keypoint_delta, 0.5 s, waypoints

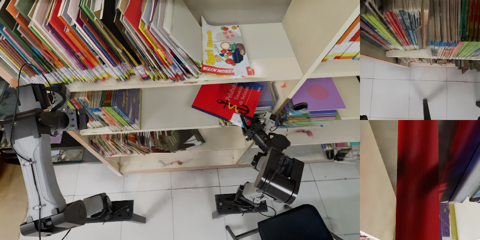R 248 789 421, -56 -3 83, 2 100 6, 19. L -380 647 343, -4 86 51, 100 0 8, 92. Camera 962, -1 89 46, 100 2 0

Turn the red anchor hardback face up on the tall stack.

R500511495521524515519487511 L500500500
